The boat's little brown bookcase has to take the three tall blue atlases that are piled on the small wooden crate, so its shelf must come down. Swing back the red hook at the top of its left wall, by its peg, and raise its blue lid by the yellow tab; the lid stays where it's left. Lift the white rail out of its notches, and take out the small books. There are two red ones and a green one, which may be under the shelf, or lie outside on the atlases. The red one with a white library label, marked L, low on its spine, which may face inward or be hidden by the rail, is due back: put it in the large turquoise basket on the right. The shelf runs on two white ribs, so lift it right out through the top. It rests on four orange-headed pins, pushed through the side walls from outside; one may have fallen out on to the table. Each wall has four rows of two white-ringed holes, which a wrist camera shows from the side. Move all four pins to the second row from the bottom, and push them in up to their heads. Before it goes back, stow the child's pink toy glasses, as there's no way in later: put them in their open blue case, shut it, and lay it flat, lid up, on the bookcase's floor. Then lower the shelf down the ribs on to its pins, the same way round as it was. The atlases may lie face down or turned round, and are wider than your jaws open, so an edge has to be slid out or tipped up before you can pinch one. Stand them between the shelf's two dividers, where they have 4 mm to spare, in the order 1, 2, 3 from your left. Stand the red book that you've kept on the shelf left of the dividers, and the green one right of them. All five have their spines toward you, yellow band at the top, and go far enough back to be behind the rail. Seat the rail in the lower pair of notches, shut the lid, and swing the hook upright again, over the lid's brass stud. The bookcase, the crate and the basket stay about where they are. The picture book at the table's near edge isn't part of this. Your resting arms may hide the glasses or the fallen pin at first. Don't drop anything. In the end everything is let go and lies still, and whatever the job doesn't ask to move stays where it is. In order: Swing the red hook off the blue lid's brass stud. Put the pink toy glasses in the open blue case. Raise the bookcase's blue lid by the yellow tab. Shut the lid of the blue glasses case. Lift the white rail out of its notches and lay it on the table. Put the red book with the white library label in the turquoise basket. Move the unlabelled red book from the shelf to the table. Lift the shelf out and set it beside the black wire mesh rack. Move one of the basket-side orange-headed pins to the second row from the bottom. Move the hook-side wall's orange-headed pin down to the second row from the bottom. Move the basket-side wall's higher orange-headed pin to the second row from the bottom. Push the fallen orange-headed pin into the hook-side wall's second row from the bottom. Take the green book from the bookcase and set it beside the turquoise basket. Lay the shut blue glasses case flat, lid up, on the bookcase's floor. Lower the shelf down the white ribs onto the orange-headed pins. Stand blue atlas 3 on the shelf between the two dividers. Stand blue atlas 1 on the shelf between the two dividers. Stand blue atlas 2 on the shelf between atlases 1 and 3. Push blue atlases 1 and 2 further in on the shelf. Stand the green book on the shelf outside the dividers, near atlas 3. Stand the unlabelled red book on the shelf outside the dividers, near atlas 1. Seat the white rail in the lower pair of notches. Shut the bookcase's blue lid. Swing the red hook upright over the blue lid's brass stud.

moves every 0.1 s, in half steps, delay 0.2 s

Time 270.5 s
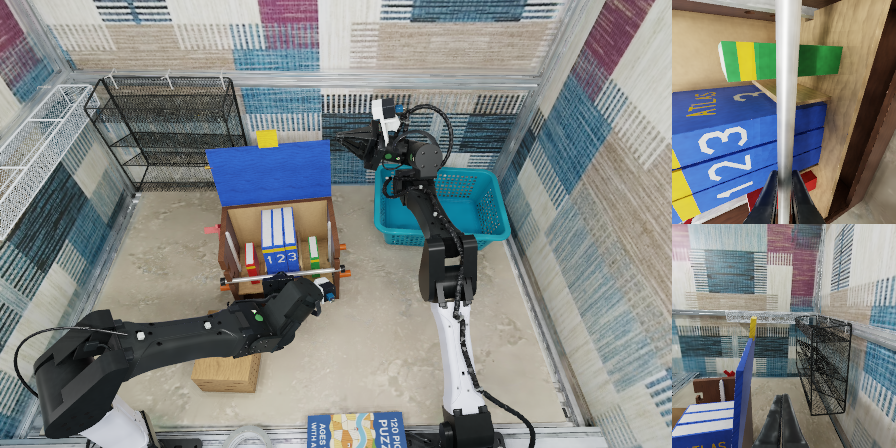C550 R497628418403477503503500600000 L467684367488546588505589455009

L504504512
L505504507
L507504505
L507504505
L507504505
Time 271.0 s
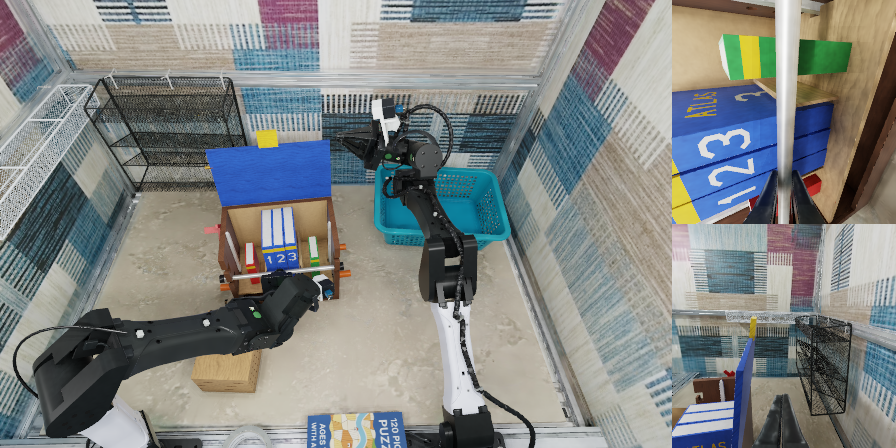C550 R497628418403477503503500600000 L466684368488545588505589455009

L507504505
L507504505
L507504505
L507502505
L507502503
L507500503
L507500503
L504502501500496498491
L502502502500494498491
L502502502500492498491
L502500502500492498491
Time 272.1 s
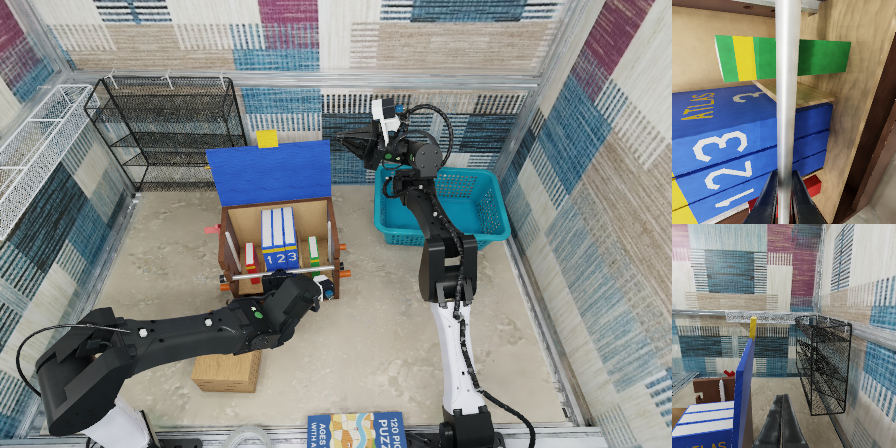C550 R497628418403477503503500600000 L467685369487545588504589455009

L500496502500492498491
L496494501500492498491
L496500503502492498491
L496506503503492495491
L494514501504492497491
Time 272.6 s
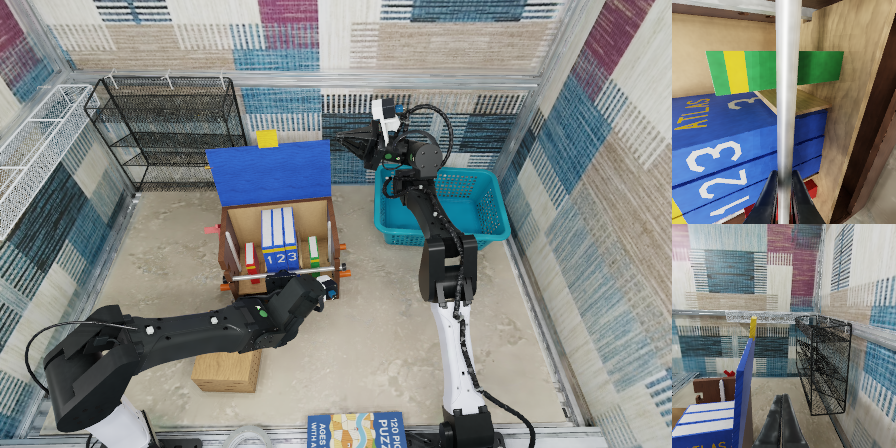C550 R497628418403477503503500600000 L468686369487546588505589454009

L492520499502492500491
L492518499502492500491
L492518499502494500491
L492518499502494498491
L492518499500494498491
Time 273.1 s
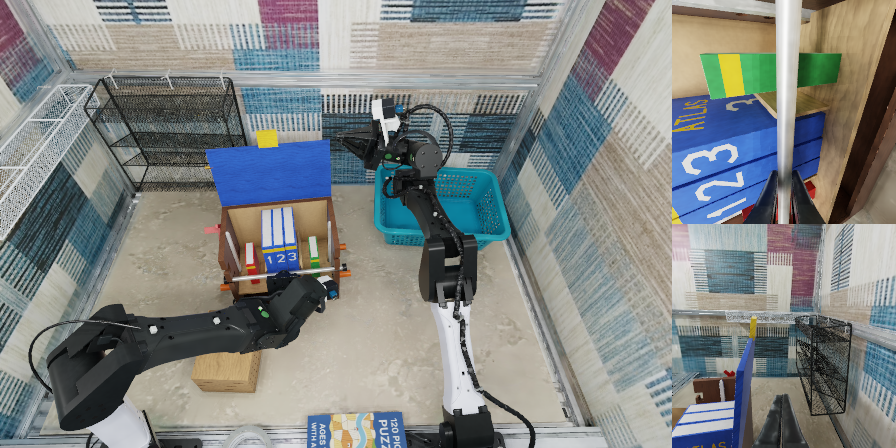C550 R497628418403477503503500600000 L468686369486545588505589455009

L492518499500494498491
L492518499500494498491
L492518499500494498491
L492518499500494498491
L492518499500494498491
L492518499500494498491
L492516499500498498491
L491516497500500498491
L491516497
L491512497
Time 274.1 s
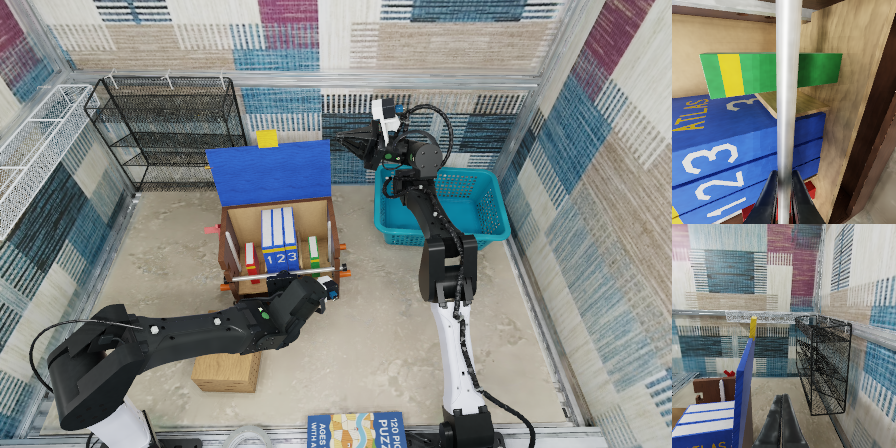C550 R497628418403477503503500600000 L468687369487545589505590456009

L491510497
L491510497
L491510497
L491508497
L493506497
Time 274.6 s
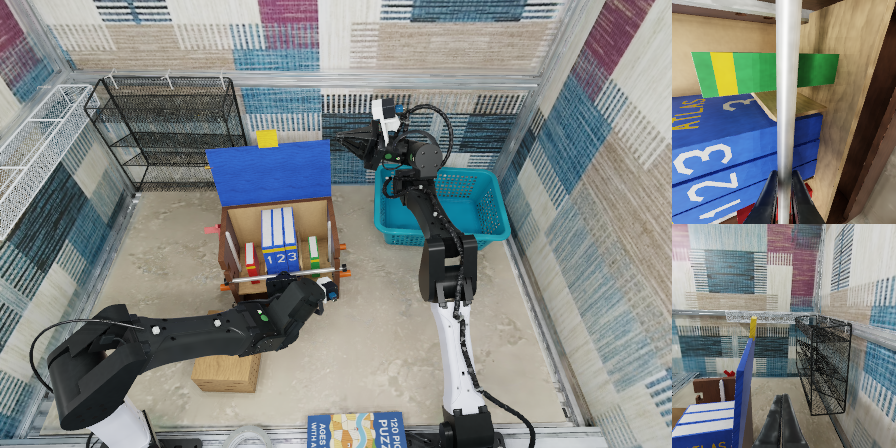C550 R497628418403477503503500600000 L468688369487545589506590456009

L493506497
L493504497
L493504497
R473500496502502500500 L493504497498500500516
R444498493504502499500 L493504497498500500516
R427504475501502492500 L495502497498500500513
R423488452504502485500 L507492495
R458478414506504473500 L517482467498504498500
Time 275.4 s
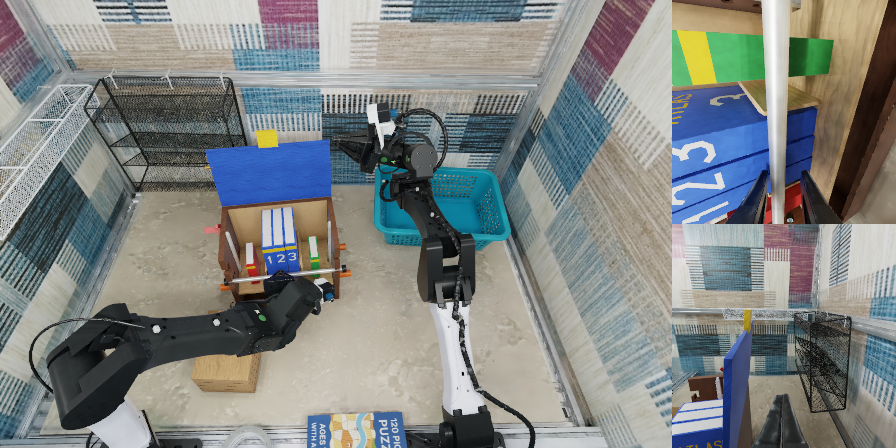C550 R489636418402480504502506600000 L466690369486546588506589454024

R496472389508506462500 L519474440493506497500
R522486363506508452500 L490466429485514482500
R528500335507502444500 L460468429474520468500
R522518326507496442500 L434472444473522460493
R516540323503492441500 L430476457471520458493
